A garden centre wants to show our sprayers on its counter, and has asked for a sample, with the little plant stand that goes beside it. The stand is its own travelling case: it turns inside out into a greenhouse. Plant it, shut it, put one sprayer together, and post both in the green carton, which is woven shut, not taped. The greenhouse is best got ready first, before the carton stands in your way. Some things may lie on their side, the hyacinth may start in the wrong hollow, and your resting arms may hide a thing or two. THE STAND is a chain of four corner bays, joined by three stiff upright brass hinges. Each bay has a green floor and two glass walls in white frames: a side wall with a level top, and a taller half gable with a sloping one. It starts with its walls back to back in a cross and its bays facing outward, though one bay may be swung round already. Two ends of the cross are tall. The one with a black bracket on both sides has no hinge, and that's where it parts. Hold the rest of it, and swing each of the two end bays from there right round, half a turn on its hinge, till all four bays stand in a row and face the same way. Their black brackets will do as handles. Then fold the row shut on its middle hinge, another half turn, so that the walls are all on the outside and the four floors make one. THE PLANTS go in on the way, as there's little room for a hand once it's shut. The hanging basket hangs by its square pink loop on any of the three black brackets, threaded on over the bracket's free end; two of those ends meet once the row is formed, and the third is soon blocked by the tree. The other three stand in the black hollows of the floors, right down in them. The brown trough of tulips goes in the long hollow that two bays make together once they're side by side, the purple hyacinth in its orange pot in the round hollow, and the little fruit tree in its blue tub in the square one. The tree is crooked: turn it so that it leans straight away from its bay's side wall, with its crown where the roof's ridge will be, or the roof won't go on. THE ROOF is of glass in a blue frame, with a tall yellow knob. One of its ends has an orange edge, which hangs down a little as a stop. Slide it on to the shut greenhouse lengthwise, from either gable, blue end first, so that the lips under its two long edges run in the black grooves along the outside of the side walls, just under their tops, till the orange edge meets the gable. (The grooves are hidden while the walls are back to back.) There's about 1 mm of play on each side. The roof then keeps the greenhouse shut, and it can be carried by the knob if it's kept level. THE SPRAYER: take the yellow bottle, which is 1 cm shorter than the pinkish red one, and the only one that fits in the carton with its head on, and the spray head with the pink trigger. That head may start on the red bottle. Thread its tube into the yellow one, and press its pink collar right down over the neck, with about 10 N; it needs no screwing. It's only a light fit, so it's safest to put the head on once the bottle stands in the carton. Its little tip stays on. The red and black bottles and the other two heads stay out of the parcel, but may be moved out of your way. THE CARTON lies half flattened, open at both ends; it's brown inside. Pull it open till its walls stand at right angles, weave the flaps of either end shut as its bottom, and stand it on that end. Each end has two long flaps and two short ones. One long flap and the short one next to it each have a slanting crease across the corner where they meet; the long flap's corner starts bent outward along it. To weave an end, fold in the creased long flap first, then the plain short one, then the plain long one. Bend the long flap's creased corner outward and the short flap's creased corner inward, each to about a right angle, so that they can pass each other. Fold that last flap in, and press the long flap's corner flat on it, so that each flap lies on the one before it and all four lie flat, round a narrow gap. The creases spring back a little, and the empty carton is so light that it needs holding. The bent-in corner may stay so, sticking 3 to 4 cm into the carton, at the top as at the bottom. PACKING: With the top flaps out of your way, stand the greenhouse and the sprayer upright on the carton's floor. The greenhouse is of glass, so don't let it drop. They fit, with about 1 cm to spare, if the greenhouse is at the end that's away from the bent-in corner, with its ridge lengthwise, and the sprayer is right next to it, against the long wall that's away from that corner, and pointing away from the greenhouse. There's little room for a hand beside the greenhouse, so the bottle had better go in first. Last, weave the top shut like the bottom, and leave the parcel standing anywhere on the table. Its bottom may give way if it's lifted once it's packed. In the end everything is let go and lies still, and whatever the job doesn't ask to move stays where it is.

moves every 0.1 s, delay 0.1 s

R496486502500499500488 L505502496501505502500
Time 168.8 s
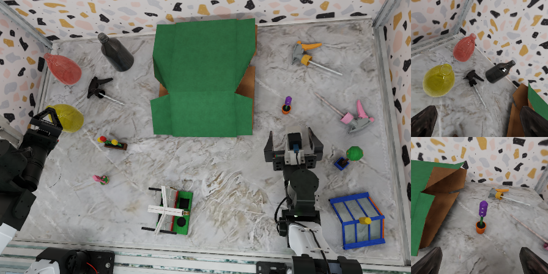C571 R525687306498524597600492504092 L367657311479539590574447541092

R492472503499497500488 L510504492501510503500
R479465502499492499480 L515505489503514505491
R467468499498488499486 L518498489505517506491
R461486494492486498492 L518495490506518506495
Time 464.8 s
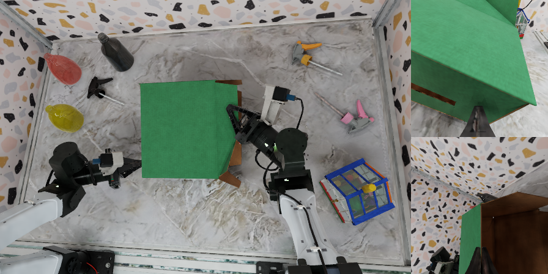C571 R488658315431505572538587530003 L430685287594525523524502403000

R488502493499495500498 L513506496
R488504492498495500498 L511506495
R487504491498494500498 L500506495
R487504491498494500498 L490506495
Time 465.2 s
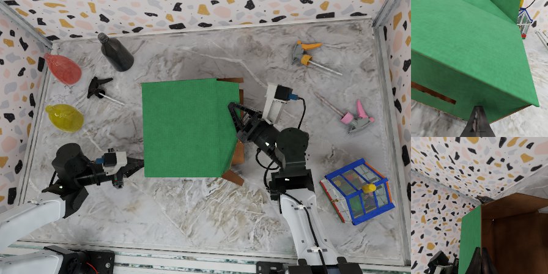C571 R488658315432505573539587530003 L430685287594525524525501403000

R487504491498494500498 L483506495
R488504492498495500498 L479506495
R495504495498497500498 L481505495
R501504499 L485503494
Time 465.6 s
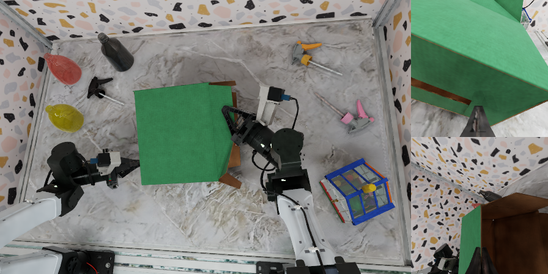C571 R484658313427505568536588532003 L424686287594525524524500403000

R503503501 L491502495
R504503501 L492501496
R504503501 L493501498
R503503501 L492501499
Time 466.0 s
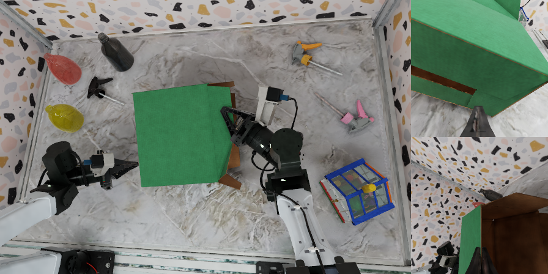C571 R484658313427505568536588532003 L421686286594525522523500403000

R504503501 L492501499
R504503501 L491501498
R504503501 L494501498
R504503501 L497501498
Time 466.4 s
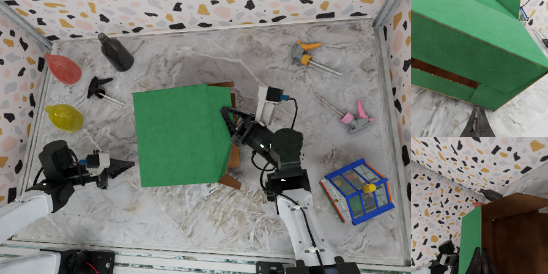C571 R484658313427505568536588532003 L418686287594525523523500403000

R504503501 L500501498
R504503501
R503503501
R502503501
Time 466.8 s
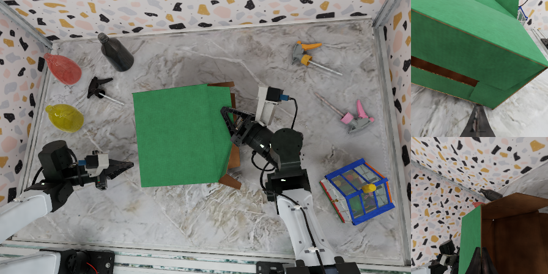C571 R484658313427505568536588532003 L418686286594525522523500403000

R501503500
R501503500
R501503500
R502503500
R502503500
R502503500
R501503500
R501503500
R501503500
R501503500
R501503500
R501503500
R501502500
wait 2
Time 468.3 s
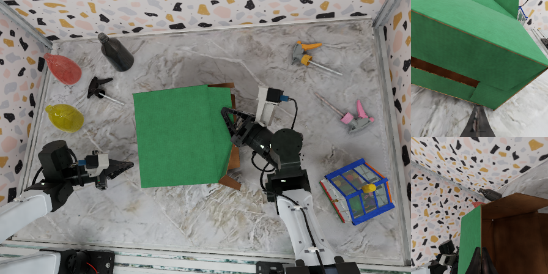C571 R484659313427506568536588531003 L418686286594525522522500403000

hold
R498489497502498497498 L495492500
R495478494504496493498 L489484500
R491464490508494488498 L486479499
R488453488512492485498 L488482496
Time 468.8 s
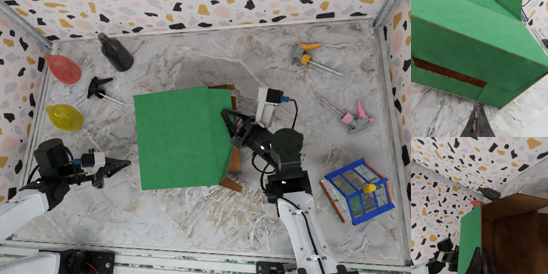C571 R484658311427509568539587531003 L416683288594525524524502403000

R488458489511492486498 L493491492496502500500
R485464486510491484498 L497499491495502500500
R484470484509491482498 L499502492495502500500
R486477486507492485498 L500503493497501500500
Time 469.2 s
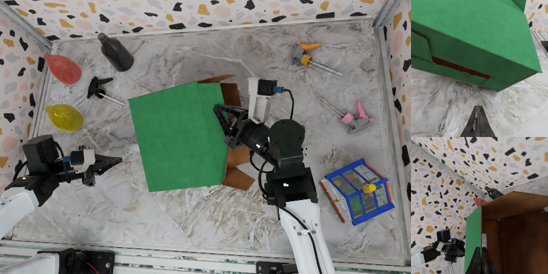C571 R480643308424513563549575544003 L413679288594525523523502403000

R485475482509491483498 L500501495
R484473479510491481498 L500501497
R480471475512489478498 L500501497
R479471472514489477498 L500501497
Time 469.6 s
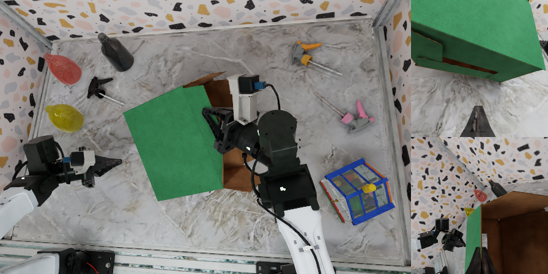C571 R474635302421522557556562554003 L413679287594526522523502403000

R481477470514490477498 L500501497
R482483470514490477498 L500501497
R483488469514490476498 L500501498
R483489470515491476498 L500501498
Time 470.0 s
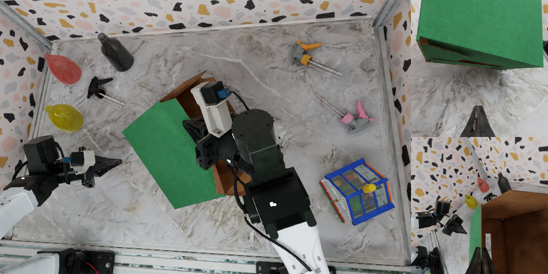C571 R466629293420534550560542568003 L413679287594526522523502403000

R483493469515491477498 L500501498
R484496470516491477498 L500501498
R486501470516492477498 L500501498
R487502471517492477498 L501501498
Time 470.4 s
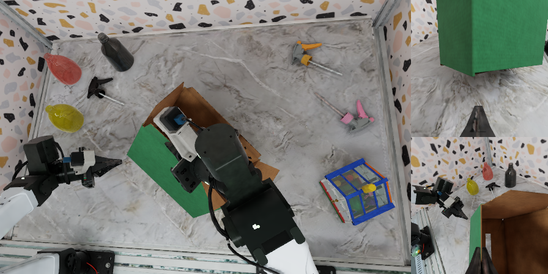C571 R459630281424547544558520579003 L413679287594526522523501403000

R488506471518492478498 L501501498
R489508472518492479498 L501501498
R490511473518493480498 L501502498
R491515474518493480498 L501502498
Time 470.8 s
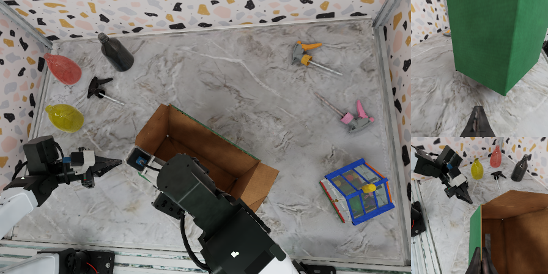C571 R452635269430559541549497587003 L413678287594526522523502403000

R495511485514496485498 L501502498
R497518487513497486498 L501502498
R497523487513497485498 L501502499
R496523487512497487498 L501502498
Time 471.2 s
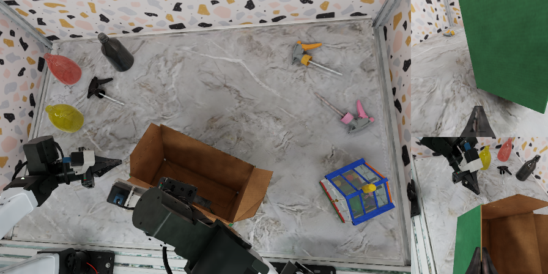C571 R450639262435563542541483590003 L413678287594526522523502403000

R496528487514498485498 L501502498
R498532490518500483498 L501502498
R499533491522501483498 L501502498
R499527492525501484498 L501502499
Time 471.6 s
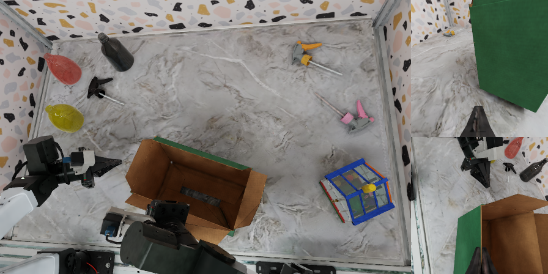C571 R447651253443568546528464589003 L413678287594526522523502403000

R498513500528502489498 L501502499
R500506506529504491498
R501507507529505491498 L502487499
R501508506529505491498 L503472498
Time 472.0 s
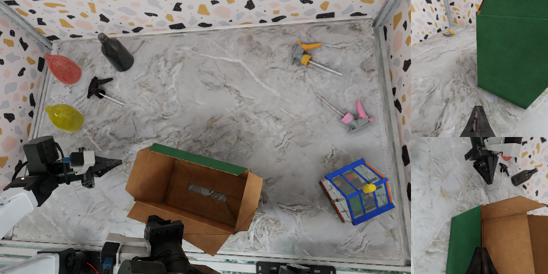C571 R446654250448559561522440577003 L413678287594526522523501403000

R502507506527504491498 L505459498
R502507506524504492498 L507452500
R501507505521504492498 L510454498496499500500
R501507504521504492498 L514458496493498501500
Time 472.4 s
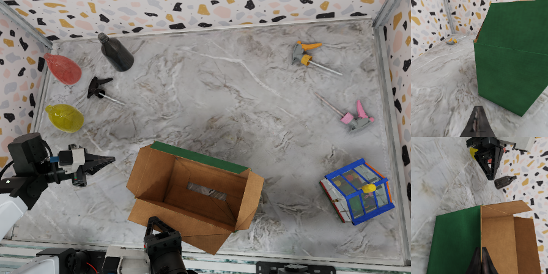C571 R446656250452547574518422560003 L415664286595523523522506403000

R501507504521504492498 L516461496493497502500
R501507504521504492498 L516461499493496503500
R501507504520504492498 L518463500493494503500
R501507504519503492498 L521465501494493503500
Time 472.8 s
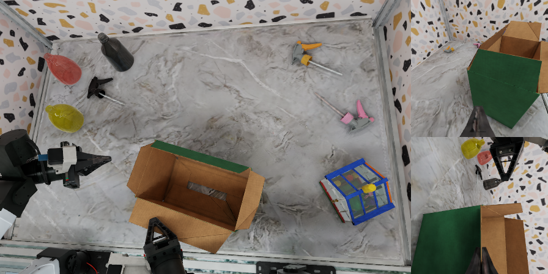C571 R445657249454535582513412545003 L420650284595524521521504402000

R500508503518503493498 L524466500494492504500
R500507503516503493498 L526468502495490504500
R500507502515503494498 L528469504496489504500
R500506502514503494498 L529471504496488504500
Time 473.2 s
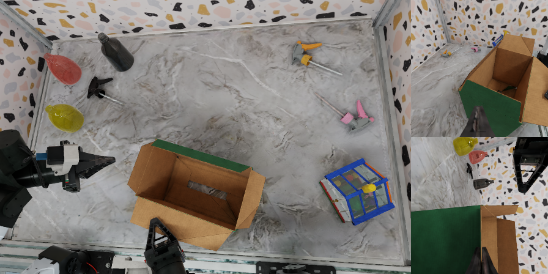C571 R445658250456524587508405531003 L430640280594527521522501402000

R500505502510503495498 L531474505497487504500
R500504502506503496498 L533475506497486504500
R500504502504502497498 L534479507497485504500
R501504502503502497498 L535484509497485504500
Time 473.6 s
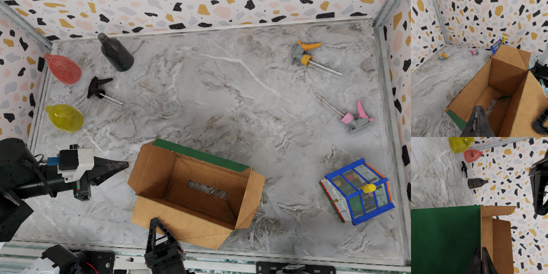C571 R445659250457519588506403524003 L443632275592531524525500403000

R501503501502502497498 L536490511497484505500
R500503501502502497498 L537494512498484505500
R501503501502502497498 L538497511499483505500
R500503501502502498498 L538499511499483504500
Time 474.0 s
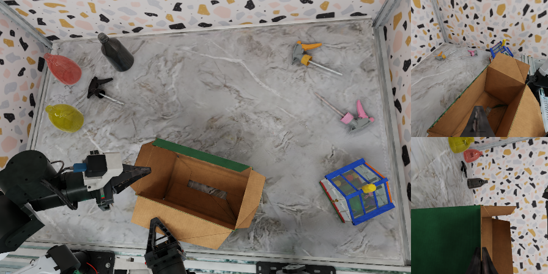C571 R445659250457519588506403524003 L455630272589536527529499404000

R500503501502502498498 L538500511500484503500
R501503501502502497498 L535505513500484502500
R500503501502502498498 L530507513502485501500
R501503501502502497498 L526505513503486499500
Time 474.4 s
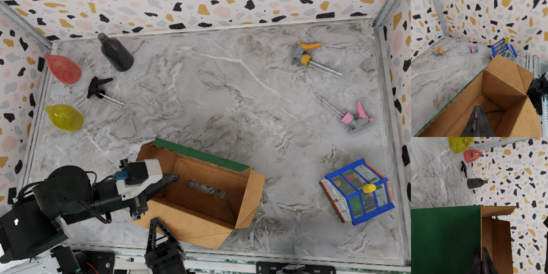C571 R445659250457519588506403524003 L468636269584544532537498407000

R501503501502502498498 L522500513504488498500
R500503501502502498498 L518497513504490497500
R501503501502502498498 L513498513504491497500
R501503501502502498498 L511498513504492496500
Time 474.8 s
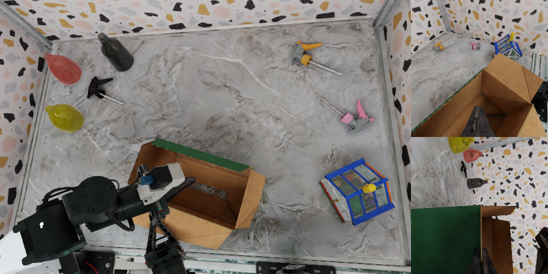C571 R445659250457519588506403524003 L473639269581545537541499409000

R500503501501502498498 L509499511504494496500
R500503501501502498498 L509503510503494497500
R500503501501502498498 L508508509502495499500
R500503501501502498498 L509509508502495499500
